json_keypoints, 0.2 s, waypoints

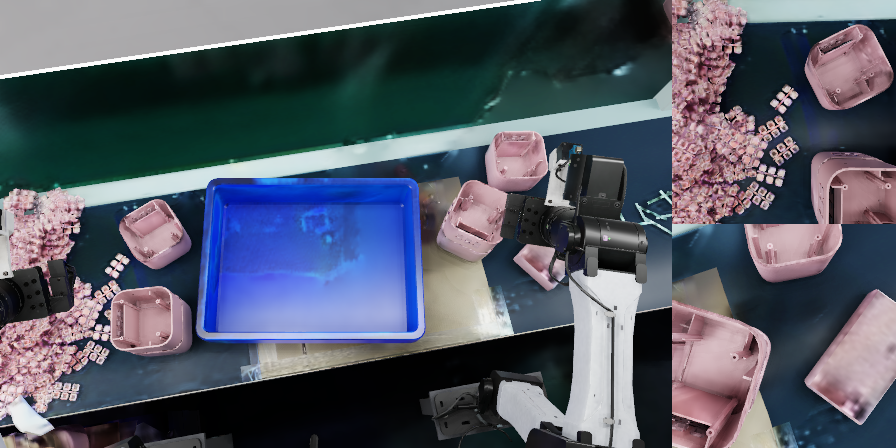R 268 -397 232, 42 -14 -90, -32 -95 0, 95. L 282 348 301, 47 -2 -88, -2 -100 1, 95. Camera 45 -34 1051, 31 -5 -95, -17 -99 0
{"right": {"points": [217.9, -380.8, 339.9, 286.8, -343.2, 232.6, 249.8, -451.6, 232.0]}, "left": {"points": [224.7, 350.9, 407.0, 280.2, 290.9, 302.1, 282.8, 405.5, 300.6]}}

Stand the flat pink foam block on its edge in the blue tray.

{"right": {"points": [216.2, -395.6, 317.0, 293.8, -372.8, 211.5, 238.1, -472.9, 211.1]}}
